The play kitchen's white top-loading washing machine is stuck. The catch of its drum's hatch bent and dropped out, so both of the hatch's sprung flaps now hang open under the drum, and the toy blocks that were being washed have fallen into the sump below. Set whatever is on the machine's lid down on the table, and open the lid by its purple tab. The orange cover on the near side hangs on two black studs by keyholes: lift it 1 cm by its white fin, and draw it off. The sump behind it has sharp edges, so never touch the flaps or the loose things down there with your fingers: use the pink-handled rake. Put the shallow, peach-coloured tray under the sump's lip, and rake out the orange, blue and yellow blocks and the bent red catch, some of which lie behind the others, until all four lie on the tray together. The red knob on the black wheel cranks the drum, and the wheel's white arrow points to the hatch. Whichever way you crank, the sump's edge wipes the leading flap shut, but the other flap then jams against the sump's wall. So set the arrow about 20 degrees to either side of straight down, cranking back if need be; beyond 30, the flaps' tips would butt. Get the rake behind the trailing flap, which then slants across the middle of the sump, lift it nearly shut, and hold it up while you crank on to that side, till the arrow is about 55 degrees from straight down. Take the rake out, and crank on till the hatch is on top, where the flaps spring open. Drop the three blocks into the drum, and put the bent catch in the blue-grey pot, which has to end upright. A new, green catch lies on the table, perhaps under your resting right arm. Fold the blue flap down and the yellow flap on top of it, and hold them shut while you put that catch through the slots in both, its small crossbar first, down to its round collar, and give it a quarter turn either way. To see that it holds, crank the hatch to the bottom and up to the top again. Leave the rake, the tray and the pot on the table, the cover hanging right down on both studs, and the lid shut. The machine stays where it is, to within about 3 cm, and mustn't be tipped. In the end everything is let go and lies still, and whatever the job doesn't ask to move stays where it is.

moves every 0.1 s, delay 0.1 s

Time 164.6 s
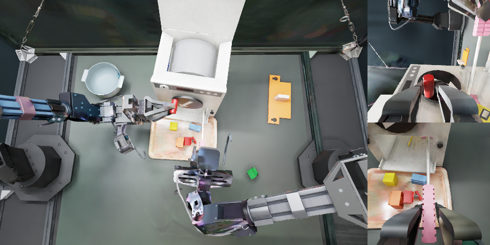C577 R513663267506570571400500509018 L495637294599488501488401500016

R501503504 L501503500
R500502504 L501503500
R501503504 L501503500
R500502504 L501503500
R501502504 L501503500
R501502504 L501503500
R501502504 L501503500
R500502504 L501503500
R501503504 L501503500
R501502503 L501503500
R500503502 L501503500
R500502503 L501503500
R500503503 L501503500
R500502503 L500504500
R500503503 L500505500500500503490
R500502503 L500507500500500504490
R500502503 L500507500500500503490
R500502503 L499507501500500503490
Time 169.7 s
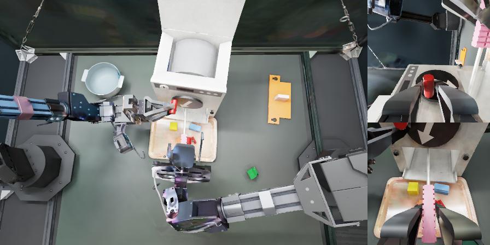C577 R499660271506565576400500508018 L495638294600490500490400500016

R498501502 L500507500
R498501502 L500507500
R498501502 L500507499
R498500502 L500507500
R498501502 L500507500
R498500501 L499507500
L499507501
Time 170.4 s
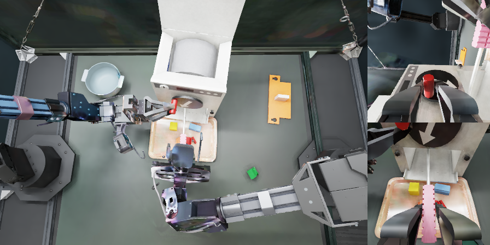C577 R498660271506564576400500508018 L495638294600490500490400500016

L500507500
L500507499
L500507499
L500507500
L500506501
L500506500
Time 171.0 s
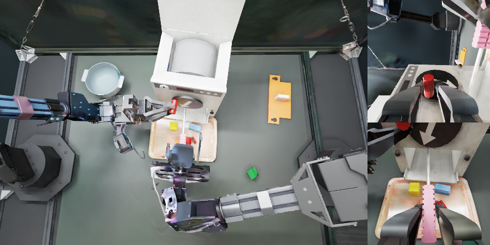C577 R498660271507564576400500508018 L495638294600490500490400500016

L500506500
L500507500
L500507500
L500505500
R500501500 L500503500500500501490
L501501500
L501498500501499499490
R499501499 L502496500
L503493500501499497490
L503491500502499497490
L505489500502499496490
L506488500502500495490
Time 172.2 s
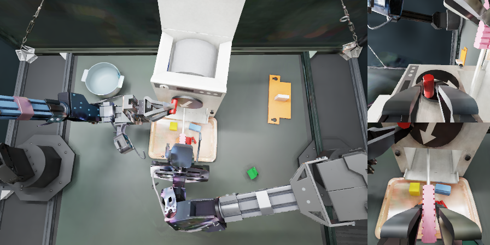C577 R498660271507564576400500509018 L495637294599489501489401500016

L507486499502500494490
L509485499502500494490
L510484499502500493490
L511484499502500494490
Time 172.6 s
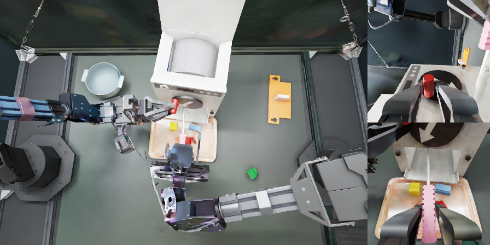C577 R498660271507564576400500508018 L496636294599486501486401500016

L512486499502500494490
R500500500499499500490 L512487499502501495490
R499500500 L511489499502501496490
L509491499502500497490
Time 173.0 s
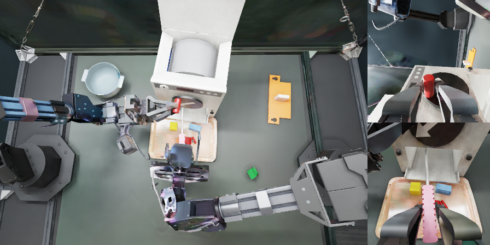C577 R497660271506564576400500507018 L498634294599483501483401500016

L507492499502500497490
R501501500 L507493499502500497490
L506495500502500497490
L506498499
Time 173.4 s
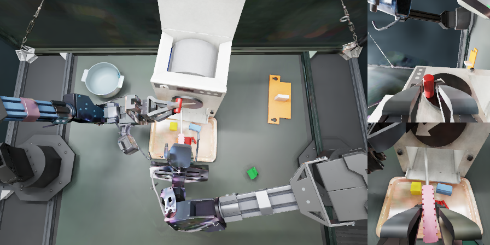C577 R497660271505564576400501507018 L498633294598482501482402500016

L506497500
L505497500
L505497500
L505497500
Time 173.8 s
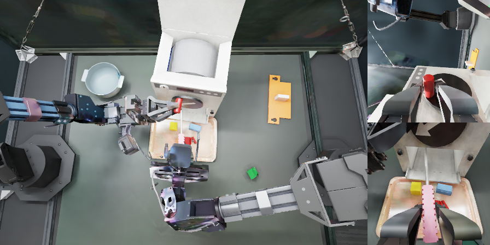C577 R497660271506565576400500507018 L498633294598481501481402500016

L505497500
L505497500
L506496499
L505497500
L505497500
L505497500
L505497500
L505497499
L505497500
L506497499
L505497500
R499501497 L506497500
R499503495500502500490 L506497500
R498505484500503500490 L505497500
R498508473500504499490 L506497500
R498507458 L505497500
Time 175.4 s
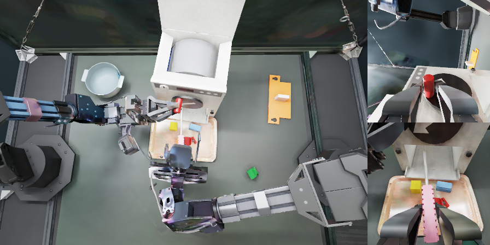C577 R497661268510566575401499513018 L498633294598480501480402500016

R495503447 L505498500
R495502441501497499490 L504498500
R496501440502497499490 L504498499
R499501440502498499490 L504498500
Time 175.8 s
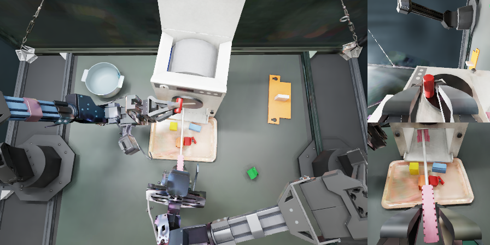C577 R496662250511566575401500514018 L498633294598480501480402500016

R500500440502498499490 L504498500
R510501444502499499490 L504498500
R519500448502500499490 L504498500
R535500459502503499490 L504497500
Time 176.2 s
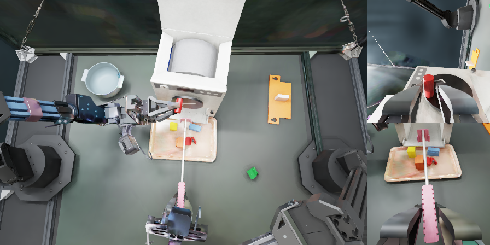C577 R499661232512564575401500516018 L499633294598480501480402500016

R548500468502504499490 L503499500
R553499490502503499490 L504498500
R554497506501502499490 L505497499
R547499529501499499490 L508496499502501498490
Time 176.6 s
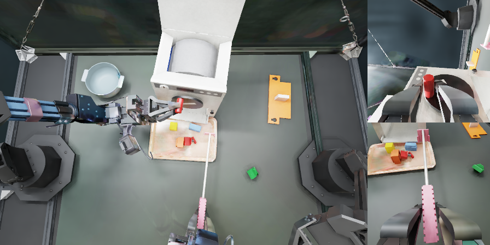C577 R516662226517563576403499523018 L499633294598480501480402500016

R543502545501496498490 L510495499502501497490
R539505556502494498490 L514496499502500497490
R537506562502494499490 L516498498
R536507563502494499490 L517500498
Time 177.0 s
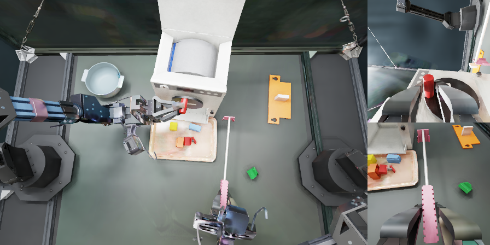C577 R530662243515563577402499520018 L503632293597477500477403499016

R536507563502493498490 L517502499501500501490
R536507561503493498490 L516505498501500503490
R537508562503493498490 L515507499501500504490
R533511555503494498490 L514510499501500505490
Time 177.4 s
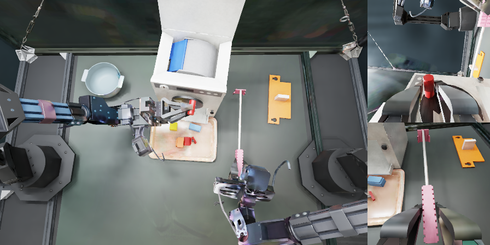C577 R543664265510562578401497515018 L508633292598480500480402498016

R529514549502494497490 L512511499500500505490
R520520536502495496490 L510513500500499506490
R514524525502495496490 L509514500500499507490
R508527514502496496490 L507514500500500508490
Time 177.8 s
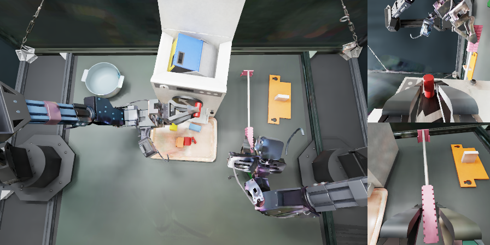C577 R550668279507561579401495512018 L511638292599487500487401498016

R506528509502497495490 L505513501499500507490
R504523506501497495490 L503510501499500505490
R504518505501497495490 L502506501499500503490
R505512503501497496490 L501503501
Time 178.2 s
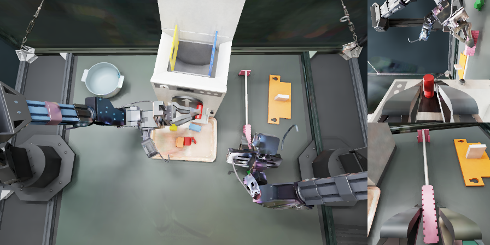C577 R550675281506561579401495511018 L512641291600493500493400497016

R505509502501497495490 L500501501
R505507501501497495490
R505507501501498495490
R505507501501498495490
R505506501501498495490
R506506502501498495490
R506506502501498495490
R506506502501498495490
R505506501501498495490
R505506501501498495490
R506506501501498495490
R506506501501498495490
R506506502501498495490 L500501502
R505506501501498495490
R505506501501498495490
R506506502501498495490
R506507501501498495490
R506506502501498495490
R506506501501498495519 L500500502499499501521
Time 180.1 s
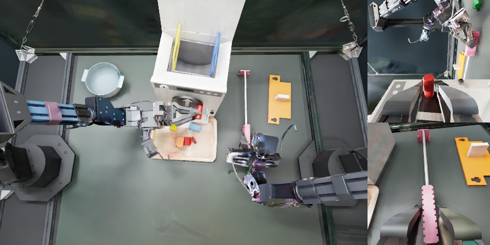C577 R550675281506561579401495511018 L512642291600494500494400497016

R505506501501498495519 L500501501499500501521
R505506501501498496515 L500500501499500500516
R506506502501498495500
R506506502501498495500 L500498501
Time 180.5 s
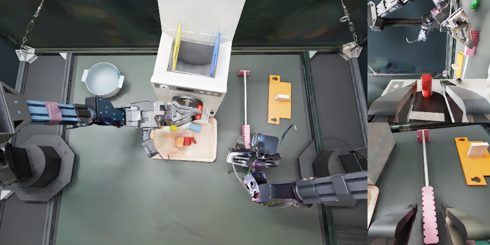C577 R550675281506561579401495511035 L512643292600495500495400497035

R505506501501498495500 L500498501
R505506501501498495500 L500497501
R506503497501498495500 L494498501
R505500493501498495500 L488498500
R504492486500496494500 L475499500499500501500
R502485480499494493500 L465497502
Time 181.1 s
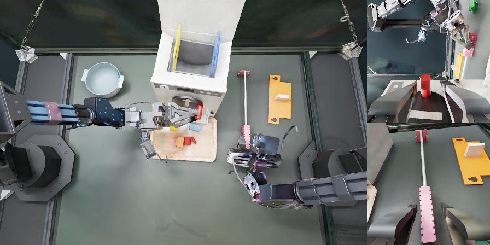C577 R551674280508561579401497512035 L509644290600496499496400498035

R500479481495490490500 L463498502502498505500
R502476486492487487500 L466501501503498510500
R503474493488483484500 L476507498506498519500
R503474499487479483500 L484511497507498525500
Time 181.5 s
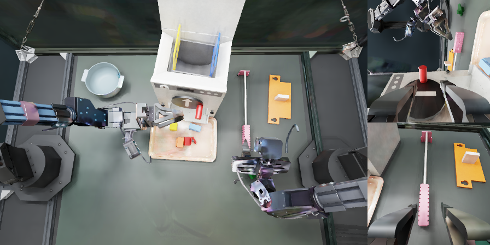C577 R552665275505568574401511497035 L498646291600509501509400495035

R504474504487477483500 L489513497508497528500
R505476507487477484500 L492515495508497529500
R504477507488475485500 L495515494509497530500
R503478507490474487500 L497512496509496530500
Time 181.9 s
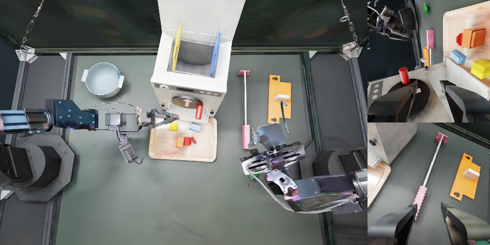C577 R555654277499579561410526465035 L494653290590544508544411486035

R501478507491473489500 L497511497510496530505
R500477508492472490500 L497510497511496530505
R499477509494472490500 L497509498512495530500
R498478510496472491500 L497509498512494531500
